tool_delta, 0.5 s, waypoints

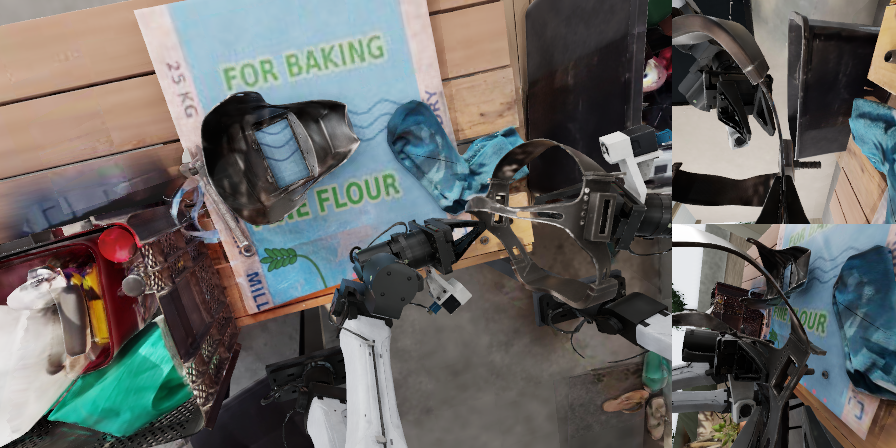R 355 423 -56, -90 43 5, 42 85 31, 29. L 267 452 -91, 95 3 32, -4 100 1, 3. Camera 623, 10 98 -18, 99 -10 0

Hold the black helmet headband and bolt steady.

R493509518489496541501 L500500500500500500497
